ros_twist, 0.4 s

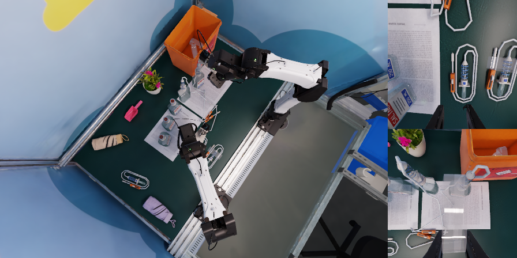R 369 -173 263, 53 -4 -85, -1 -100 4, 22. L 251 108 135, 7 -19 -98, -99 -9 -6, 29. Camera 211 167 941, 11 -14 -98, -80 -60 0

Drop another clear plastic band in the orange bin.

right_twist: {linear: {x: 0.092, y: -0.069, z: 0.029}, angular: {x: 0.02, y: -0.15, z: -0.01}}
right_gripper: {position: 0.020}
left_twist: {linear: {x: -0.041, y: -0.032, z: -0.078}, angular: {x: 0.31, y: 0.10, z: -0.07}}
left_gripper: {position: 0.028}
